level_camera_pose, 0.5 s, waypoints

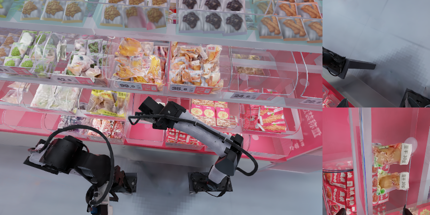R 6 690 380, -6 85 53, 10 -52 85, 51. L -120 614 42, 55 73 -41, -83 41 -38, 51. Camera 1025, 2 85 53, 100 -2 0
R501673345494585553510448585051 L470653260555573459417541462051

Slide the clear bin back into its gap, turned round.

R515672330507582557527444578052 L470653261555573459417540462052
